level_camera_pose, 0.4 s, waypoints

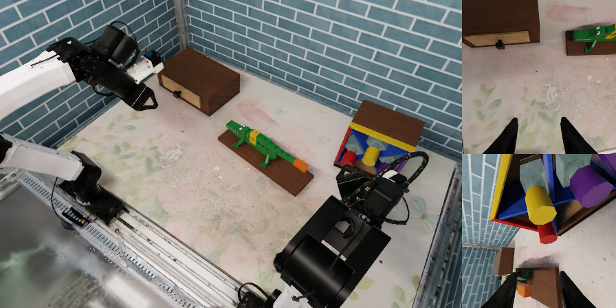R 305 689 471, 12 35 93, 40 84 -37, 49. L -230 602 663, 37 85 38, 71 0 -70, 50. Camera 817, 0 78 62, 100 0 0
R576672368512535593540584463049 L442651416537585538571500430050

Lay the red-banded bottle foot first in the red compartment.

R574671362511539591538583460050
